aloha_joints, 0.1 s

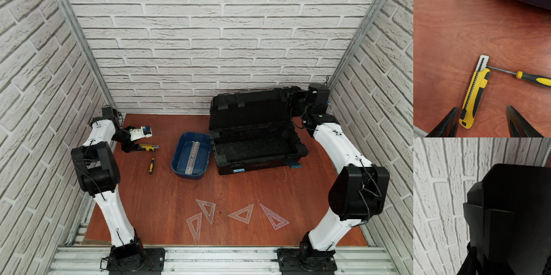R joints 0 100 88 -7 -5 87, 551 -294 311, 94 8 -34, -33 -5 -94, 17. L joints 17 123 101 -54 25 90, 469 374 94, 33 -34 -88, -93 -28 -24, 57. Camera -118 53 878, 62 0 -78, 0 -100 0
[0.299, 2.143, 1.768, -0.946, 0.431, 1.577, 0.65, -0.006, 1.751, 1.541, -0.122, -0.089, 1.519, 0.19]

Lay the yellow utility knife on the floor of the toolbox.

[0.346, 2.297, 1.979, -1.107, 0.530, 1.666, 0.63, -0.006, 1.751, 1.541, -0.122, -0.089, 1.519, 0.13]
